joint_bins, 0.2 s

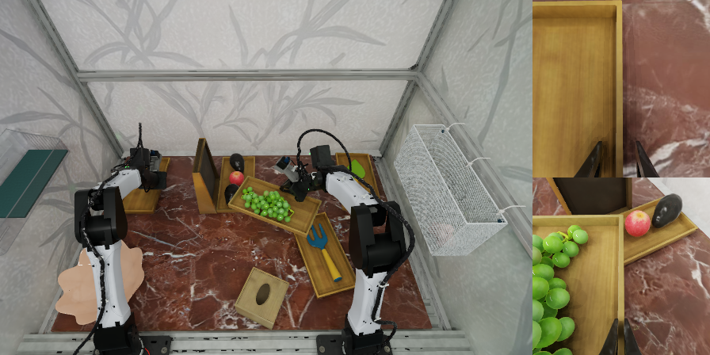R joints 9 113 86 -31 -38 -43, 459 -124 134, 32 68 -66, 90 -44 -2, 5. L joints 6 137 104 -23 5 6, 581 358 21, 56 -1 -83, -1 -100 1, 29. Camera -122 -61 886, 64 0 -77, -1 -100 0

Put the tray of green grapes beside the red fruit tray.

124 126 116 158 157 164 0 128 129 129 127 128 128 77
